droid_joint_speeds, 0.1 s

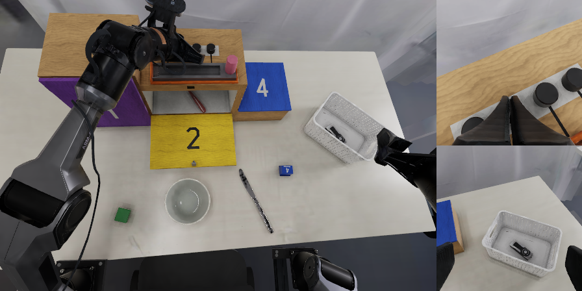R joints -25 50 -57 6 47 -6, 251 -398 350, 77 -30 -57, -36 -93 -1, 97. L joints -26 127 -130 -2 52 2, 548 25 256, 64 -32 -70, -45 -89 0, 0. Camera 150 -6 707, 29 -10 -95, -5 -99 9

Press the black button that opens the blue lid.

[0.00, 0.00, 0.00, 0.00, 0.00, 0.00, 0.02, -0.01, 0.07, 0.09, 0.04, 0.15, -0.02, 1.00]
